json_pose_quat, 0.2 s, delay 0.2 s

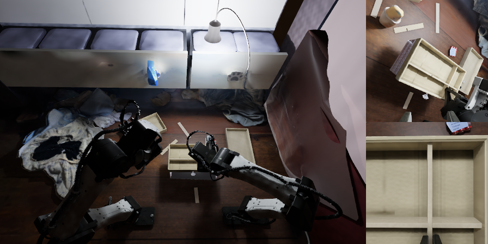R 197 -79 142, 44 0 -90, -1 -100 -1, 4. L 166 133 338, 52 -26 -81, 44 -74 52, 32. Camera -132 49 943, 56 -2 -83, -1 -100 2
{"right": {"position": [0.197, -0.079, 0.142], "rotation": [0.002, -0.974, 0.006, -0.226], "gripper": 0.004}, "left": {"position": [0.166, 0.133, 0.338], "rotation": [0.213, 0.905, 0.295, 0.219], "gripper": 0.032}}

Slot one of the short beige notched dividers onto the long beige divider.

{"right": {"position": [0.195, -0.082, 0.137], "rotation": [-0.007, -0.976, 0.004, -0.217], "gripper": 0.017}, "left": {"gripper": 0.033}}
